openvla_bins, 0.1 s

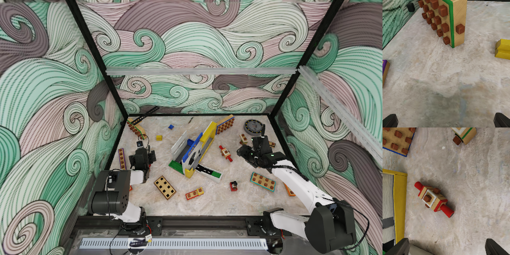R 290 152 841, -15 10 98, 80 60 6, 76. L -297 162 937, -31 -27 91, 95 -18 27, 95. Camera 876, -1 -65 -76

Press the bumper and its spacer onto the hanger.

137 128 129 118 135 137 200 128 128 128 128 128 128 255
